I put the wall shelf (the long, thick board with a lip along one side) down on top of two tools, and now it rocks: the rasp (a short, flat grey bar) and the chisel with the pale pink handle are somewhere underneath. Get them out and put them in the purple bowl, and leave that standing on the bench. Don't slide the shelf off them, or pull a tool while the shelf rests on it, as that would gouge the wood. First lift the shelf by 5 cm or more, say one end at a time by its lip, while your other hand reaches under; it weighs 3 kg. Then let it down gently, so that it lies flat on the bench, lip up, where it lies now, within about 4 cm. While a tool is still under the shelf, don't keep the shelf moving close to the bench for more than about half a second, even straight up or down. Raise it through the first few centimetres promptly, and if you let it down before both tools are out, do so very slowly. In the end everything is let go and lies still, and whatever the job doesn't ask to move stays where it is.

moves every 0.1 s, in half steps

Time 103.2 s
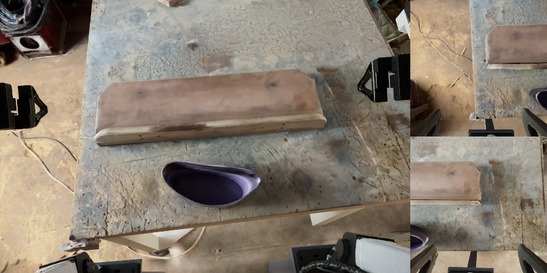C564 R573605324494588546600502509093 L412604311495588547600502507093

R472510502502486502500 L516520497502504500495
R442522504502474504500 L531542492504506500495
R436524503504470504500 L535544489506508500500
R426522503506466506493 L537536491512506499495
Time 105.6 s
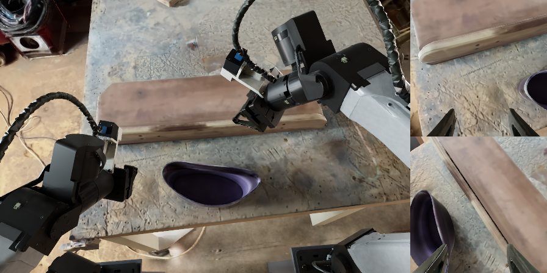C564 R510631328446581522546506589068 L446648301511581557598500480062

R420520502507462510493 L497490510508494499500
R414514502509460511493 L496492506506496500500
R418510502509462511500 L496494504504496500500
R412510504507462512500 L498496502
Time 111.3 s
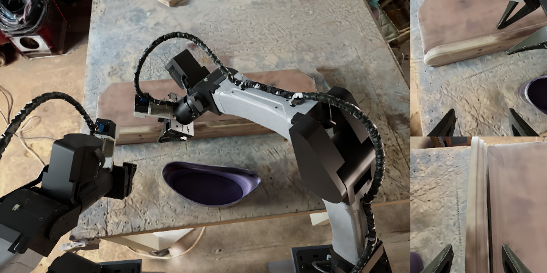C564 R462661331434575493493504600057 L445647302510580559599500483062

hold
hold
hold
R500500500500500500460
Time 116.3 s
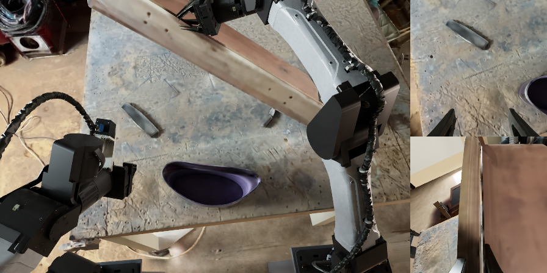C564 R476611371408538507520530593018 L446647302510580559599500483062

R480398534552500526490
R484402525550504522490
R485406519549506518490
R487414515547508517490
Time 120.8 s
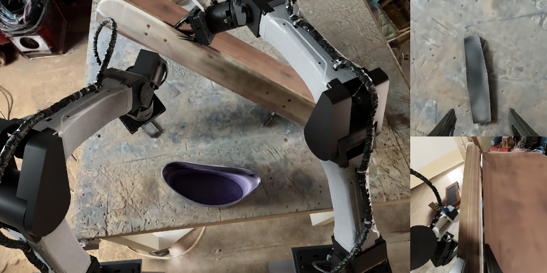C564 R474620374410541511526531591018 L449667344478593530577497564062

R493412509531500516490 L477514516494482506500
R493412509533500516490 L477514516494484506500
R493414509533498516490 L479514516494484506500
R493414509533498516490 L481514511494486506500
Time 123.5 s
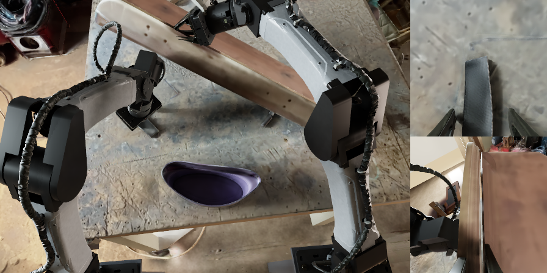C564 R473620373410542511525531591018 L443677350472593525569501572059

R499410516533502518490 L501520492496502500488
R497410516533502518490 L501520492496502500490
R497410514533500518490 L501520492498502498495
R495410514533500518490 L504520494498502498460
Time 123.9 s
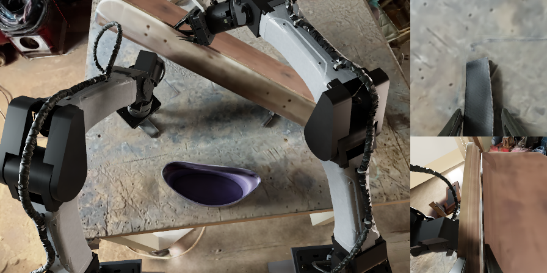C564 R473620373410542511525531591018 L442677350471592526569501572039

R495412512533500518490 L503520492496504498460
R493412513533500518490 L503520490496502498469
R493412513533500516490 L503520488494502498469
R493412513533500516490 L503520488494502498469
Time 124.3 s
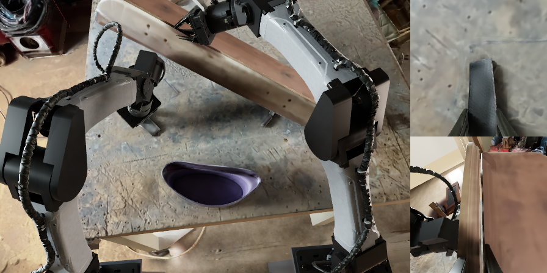C564 R474620374410541511526532591018 L442677351471592526569501572032

R495414512533500516490 L503520488496502498490
R495412512533500516490 L503520488496502498490
R495414512533500516490 L503520488496502498490
R493414513535500515490 L503520488494502498490
R495414512533500516490 L503520488494502498490
R495414512533500516490 L503520488494502498490
R495414512533500516490 L503520488494502498490
R493414511533500516490 L503520488494502498490
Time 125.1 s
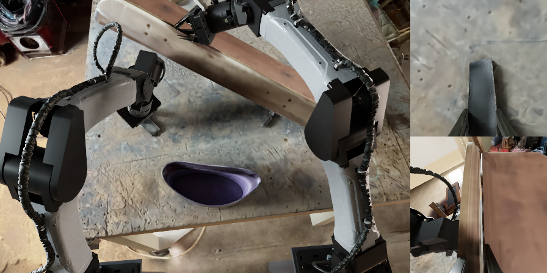C564 R474620374409541511526532591018 L442677351471592527569501572032

R493416513533500516490 L503520488494502498490
R495416512535500515490 L503520488494502498490
R495418512535500513490 L503520488494502498490
R495420512535500513490 L503520488494502498490
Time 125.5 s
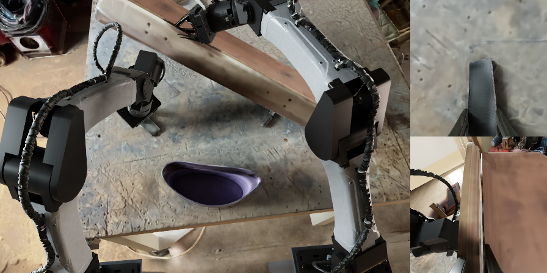C564 R474619374409541511526532591018 L442677351471592527569501572032

R495420512535500513490 L503520488494502498490
R495422512535500513490 L503520488494502498490
R495424512535500513490 L503520488494502498490
R495424512535500513490 L503520488494502498490
R495424512535500513490 L509486487494518498490
R495424512535500513490 L515452487492534499490
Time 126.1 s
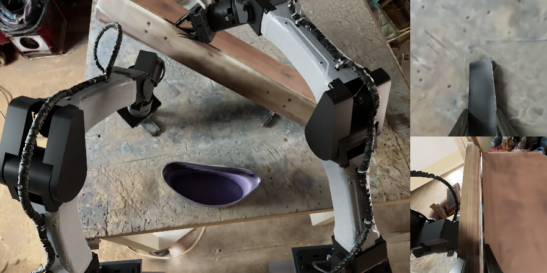C564 R474619374409540511526533591018 L442677351472592527571501570032

R495424512535500513490 L526440474492548501490
R495424512535500513490 L538426465494556498490
R495424512535500513490 L543418461498558498490
R495424512535500513490 L552412466502560498490
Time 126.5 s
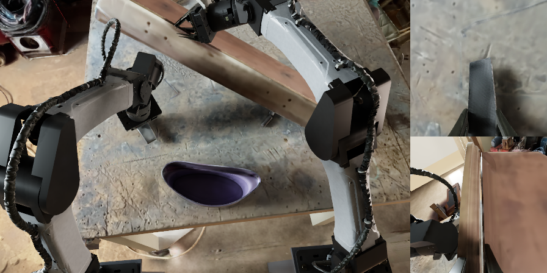C564 R474619374409540511526533591018 L445673345477594525585507552032

R495424512535500513490 L556414468504560496490
R495424512535500513490 L554420466504560498490
R495424512535500513490 L549424462504560498490
R495424512535500513490 L549424460504560498490
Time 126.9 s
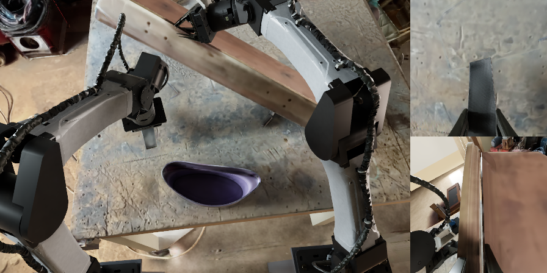C564 R474619374409540511526533591018 L452666339485595527596508526032

R495424512535500513490 L551424460504560496490
R495424512535500513490 L551424462506560496490
R495424512535500513490 L551426460506560496490
R495424512535500513490 L551428458504560496490
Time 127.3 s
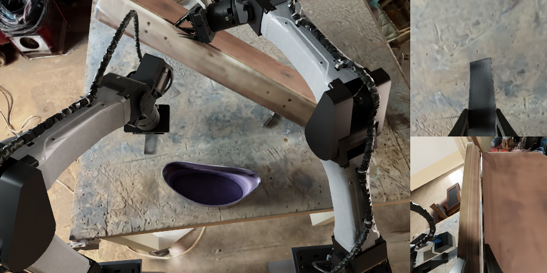C564 R474619374409540511526533591018 L458660333493596528600508498032

R495422512535500513490 L551430458504560496490
R495422512535500513490 L549434456504562496490
R495422512535500513490 L549436458504562496490
R495422512535500513490 L549438456506560494490
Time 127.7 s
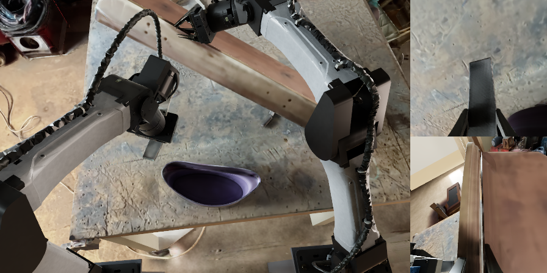C564 R474619374409541511525532591018 L464656326500597526595508470032

R495422514533500514490 L549442456504560494490
R497420516533502516490 L549444456506560494490
R497420516533502516490 L549446456504560494490
R497420516533502516490 L549448458505560492490
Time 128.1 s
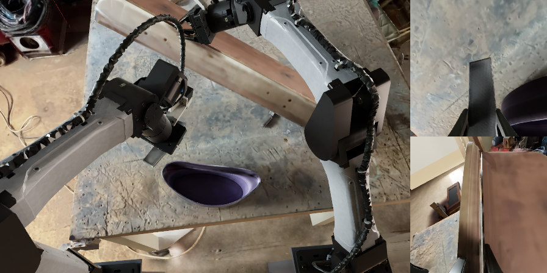C564 R474619373409541510525532591018 L470654320506597522583507445032

R497420516533502516490 L549450458505560492490
R497420516533502516490 L551448460505560490490
R497420516533502516490 L551450458505562490490
R495420516533502516490 L551452458505562490490
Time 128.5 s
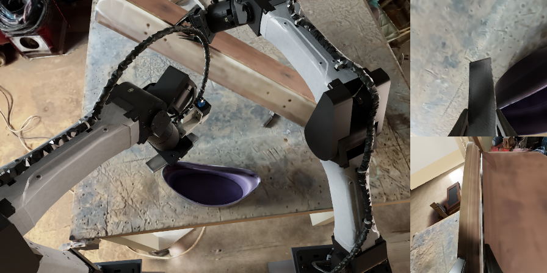C564 R474619373409541510525532591018 L475654313510598515565505424032

R495420514533502516490 L551450460505560488490
R495420514533502516490 L553450462505560488490
R495420514533502516490 L553448462505560486490
R495418514533500516490 L555448464507560485490
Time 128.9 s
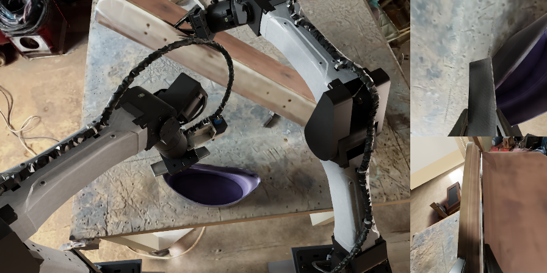C564 R474619373409541511525532591018 L481653307513599509542502409032

R493418515533500516490 L555452462505560486490
R493418515533500516490 L555454460503560486490
R493418513533500516490 L553456462501558486490
R495418514533500516490 L548460466501552488490
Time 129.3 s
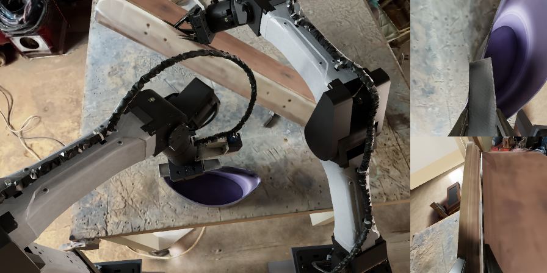C564 R474619373409541511525532591018 L487651302517599504516501401032

R493418515533500516490 L542466471499544490490
R493418513533500516490 L533468480501532490490
R493420513533500516490 L531468482501526488490
R495420514533500516490 L529468482501524488490
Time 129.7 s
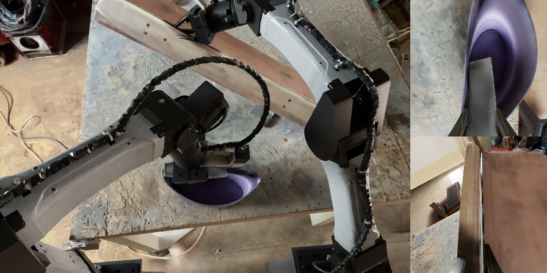C564 R474619373409541511525532591018 L489651299516599500501500400032

R495418514533500516490 L533466482501524488490
R493420515533500516490 L535466479499526488490
R493420513533500516490 L535466481499524488490
R493420513533500516490 L531468482499522488490
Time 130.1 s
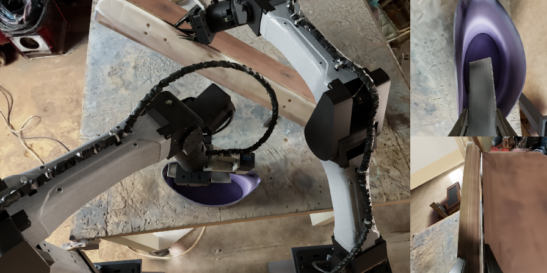C564 R474619373409541511525532591018 L491651297516599498491499400032

R493418515533500516490 L525468486499516488490
R493420515533500516490 L521468488501510488490
R493420515533500516490 L520468493501506488490
R493420515533500516490 L520468493501506488490
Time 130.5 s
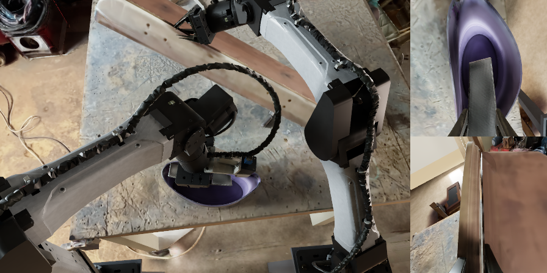C564 R474619373409541511525532591018 L492651296516599497487499401032

R493420515533500516490 L520466493501506486490
R493420515533500516490 L520466493501506488490
R493420515533500516490 L518470495501504488490
R493420515533500516490 L514474495501502490490
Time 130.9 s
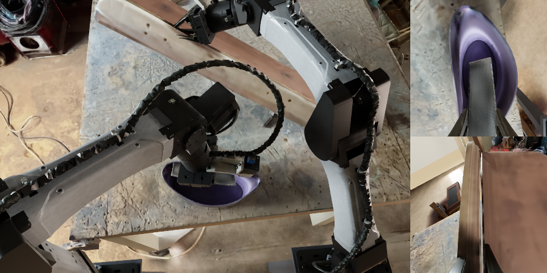C564 R474619373409541511525532591018 L494649296519598496485499401032

R493420515533500516490 L506482496502500494490
R493420515533500516490 L502486498
R493420513533500516490 L500488500
R493420513533500516490 L500492502
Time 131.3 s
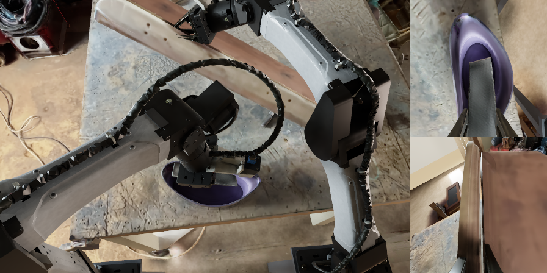C564 R474619373410541511526532591018 L494647295521598496485499401032

R495420512533500516490
R495420514533500516490
R495420514533500516490
R493420513533500516490
R493420513533500516490
R493420513533500516490
R495420514533500516490
R495420514533500516490
R493420513533500516490
R493420513533500516490
R493420513533500516490
R492428495529492514490 L498530494
R490436477527486512490 L493560486
R490438473527484512490 L491566483
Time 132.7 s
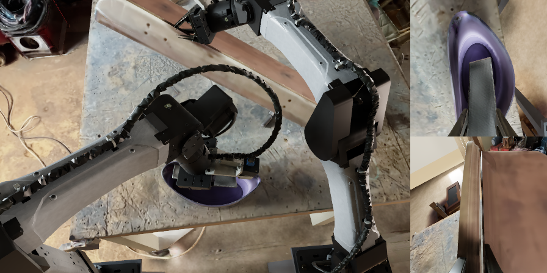C564 R474619373410542510525532591018 L493651294521598496485499401032

R486448447523474510490 L495574488
R484456423519464509490 L502572498
R484456421517462509490 L504566504
R479468411517462509490 L502562502
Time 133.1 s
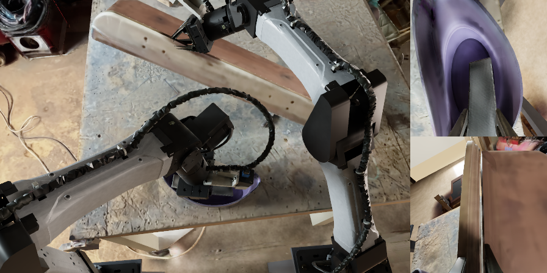C564 R472622366411546502518533593018 L493660293521598496485499401032

R477476407519462507490 L504556504
R478474419519466509490 L502552502
R475486410519466509490 L498556498
R473496404521464507490 L496558494496502504490
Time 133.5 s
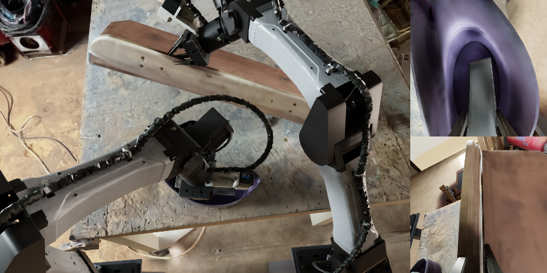C564 R470627358414550493511532594018 L494664294523597498485502401032

R475492412521466508490 L493554492496502506490
R474502414518468505490 L493546492496502506490
R472516414518468503490 L493536492496502504490
R476520422518470503490 L491532493496502506490
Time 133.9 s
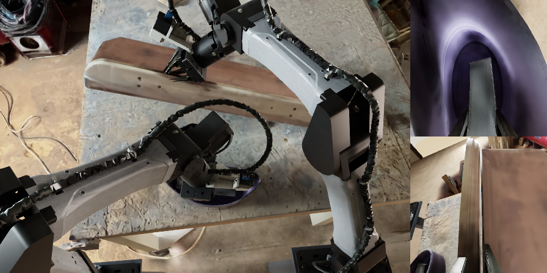C564 R468630348418555488504527596018 L494666294524597499485502401032

R475538428516474501490 L489532491494502506490
R471558436516476499490 L489532489494502506490
R468572448516480497490 L489532489494502506514
R467582462516484495490 L489528491494502506510
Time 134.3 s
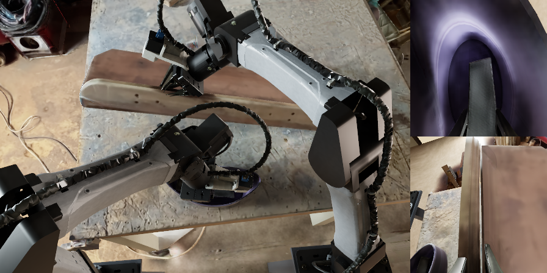C564 R467634341421560486498520598018 L494669294522597497485500401037

R470574474512488497490 L494486494496500504509
R476566480510490499490 L496448496
R481556483508490501490 L498420498
R485552485506492502490 L500398500
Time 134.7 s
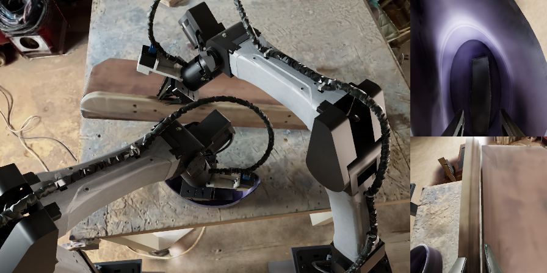C564 R465638339424563488497516599018 L494664294521598496485499401042

R485552487506492502490 L496388496
R485552487506492502490 L489390491
R485554487506492502490 L466404497500496496500
R485552487506492502490 L440416502499490492500
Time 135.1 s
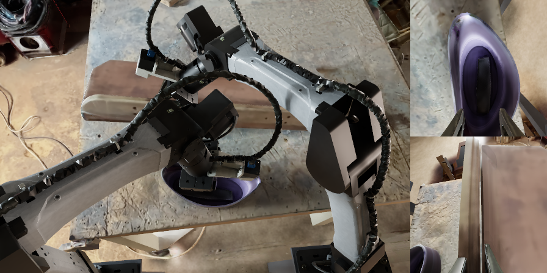C564 R464640338424565489498515599018 L494651295523597498486501401042

R487552487506492502490 L432430505497488490500
R487550489504492502490 L425444514499486484500
R487550489504492502490 L425460514498486478500
R487550489504492502490 L423470514500486476500
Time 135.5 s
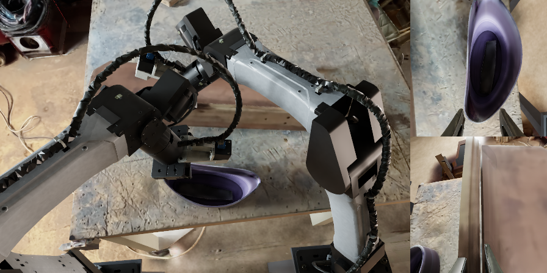C564 R464641338425565489498514599018 L482643300530595501497502400042

R487552489504492502490 L421476514500486474500
R487554489504492500490 L425474516502486474500
R487554489506492502490 L429476515502488474500
R487554489506492502490 L431474517502488472512
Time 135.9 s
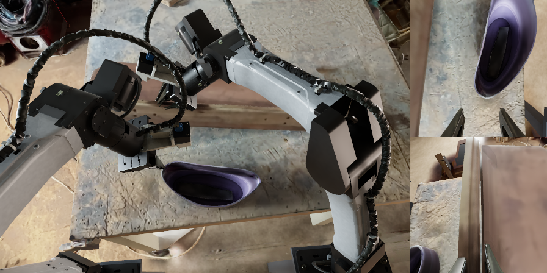C564 R464641338425566489498513599018 L467641305540592506510503401044

R487554489506492500490 L431474517502490470512
R487554491504492500490 L435476513502490470507
R487554491504492500490 L435476511504490470500
R487554491506492500490 L436476509504492470500
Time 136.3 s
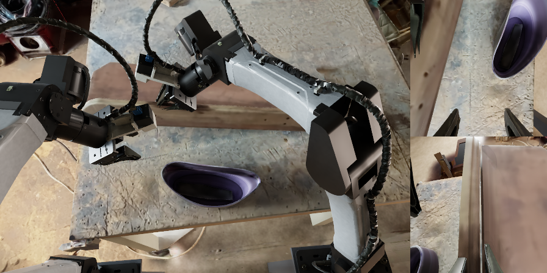C564 R464642338425566490498513599018 L454639311550586514521503402053

R487556491506492500490 L439474511504492470500
R487558489506492500490 L439476513502490470500
R487560489506492500490 L439474519502490470500
R487560489506492500490 L439468523504490470500
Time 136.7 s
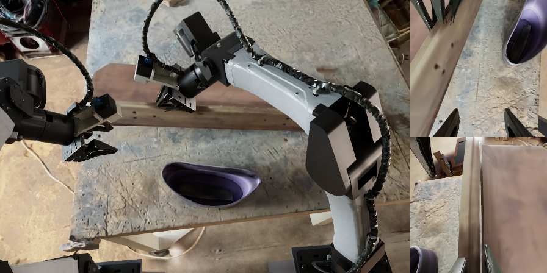C564 R463643337426567490498512599018 L441638314558579519531500405053

R489558489506492500490 L465470513504494476500
R489558491506492500490 L492474501505500482500
R489560491506492500490 L512478493503504488500
R489560491506492500490 L514478493501504490500
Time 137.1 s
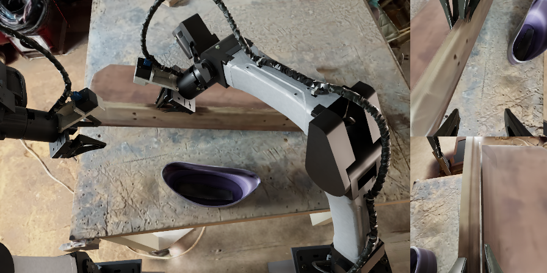C564 R463644337427567491498512599018 L436637316562576522534500406053

R489562491506492500490 L512480493499502492500
R489564491506492500490 L510482493499502492500
R489564491506492498490 L508484495
R489564491506492498490 L504490498
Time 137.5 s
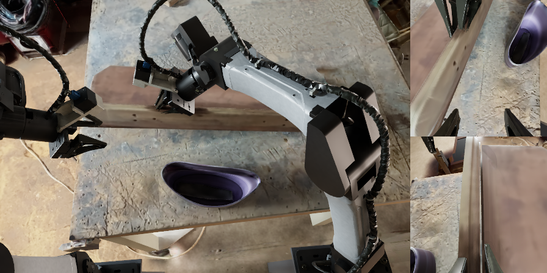C564 R463645337427568491498511599018 L438635316564574521532499405053

R489564491506492498490 L502494500
R489566491508492497490
R489570491508492497490
R487570489508492497490
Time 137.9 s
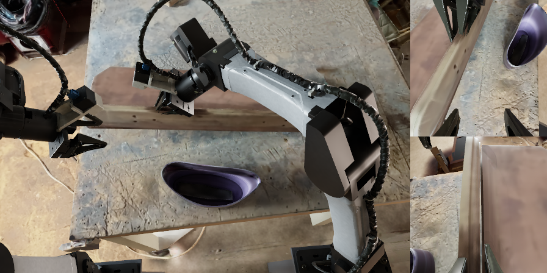C564 R462646337428569492498510599018 L438635315565573521532499405053

R489568491508492497490
R489568491506492498490
R489568491506492498490
R489568491506492498490
R489572491508492497490
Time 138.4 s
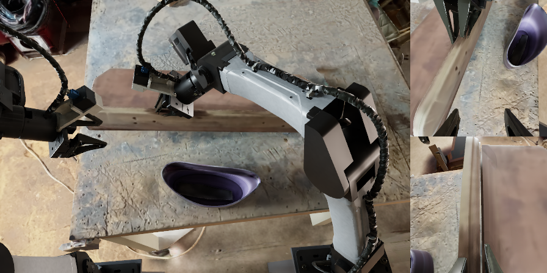C564 R462647336429570492498509600018 L438635315565573521532499405053

R489572491508492497490
R489574491508492497490
R489572491506490498490
R489570493506492498490
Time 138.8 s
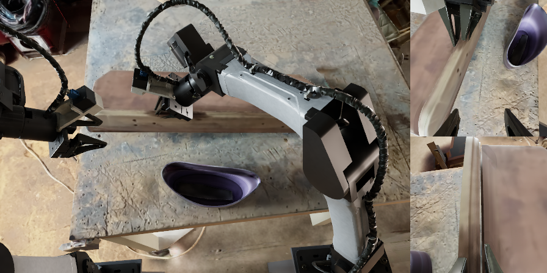C564 R462648336429571493498508600018 L438635315565573521532499405053

R489572493506492498490
R489574493508492497490
R487576491508492497490
R487578491508492497490
R489576493508492497490
R489574493506490498490
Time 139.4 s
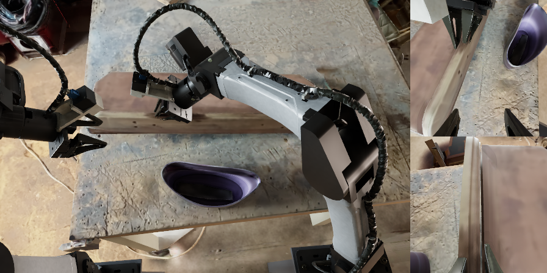C564 R462650335430571494498507600018 L438635315565573521532499405053

R489576493506490498490
R489576493506490498490
R489580493508490497490
R487582491508490495490
R487584491508490495490
R487584493508490495490
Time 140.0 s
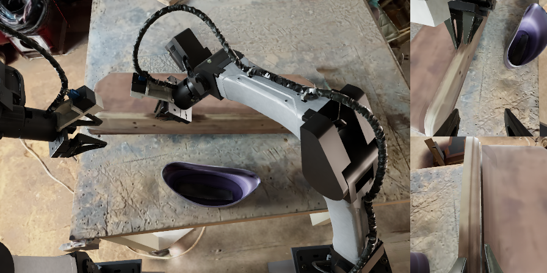C564 R461650335431572494498506600018 L438635316565573521532499405053

R487586493508492495490
R487588491508492495490
R487590491510492495490
R487590493508490495490
R487588493508490495490
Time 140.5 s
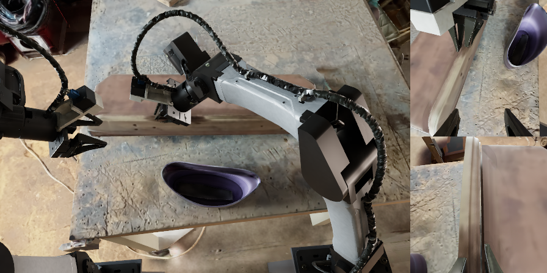C564 R461652335432573496498505600018 L438635316565573521532499405053

R489586493508490495490
R487588493508490495490
R491592491506492494490
R493594488505492492490
R495596488503492492490
R499596486501492490490
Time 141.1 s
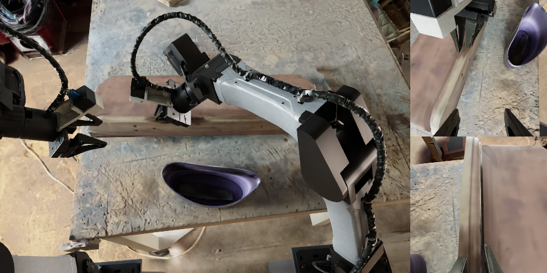C564 R461653335432573496498504600018 L438635316565573521532499405053

R501598484499492490490
R505600482499492488490
R507602479497492486490
R508602479497492486490
R507600481497492486490
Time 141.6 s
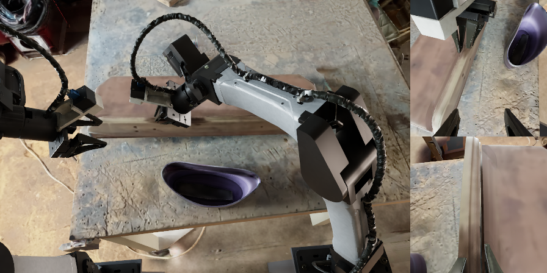C564 R461653334432574496498504600018 L438635316565573521532499405053

R507600481497492486490
R507600481497492486490
R507600481497492486490
R507600481497492486490
R507596483497494488490
R505584492495496490490
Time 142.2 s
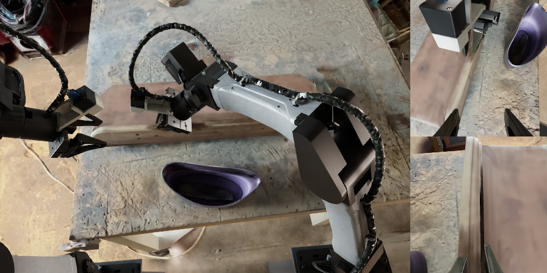C564 R462658331436576493494503600018 L438635316565573521532499405053

R504568502496500494490
R501550512496504498490
R501548508496504498490
R510558493489502493490
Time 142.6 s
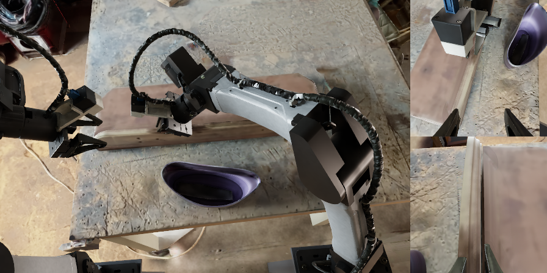C564 R462659330436577493493503600018 L438635316565573521532499405053

R519568481487502487490
R526574472483500483490
R532580466480500479490
R539580461478502478490
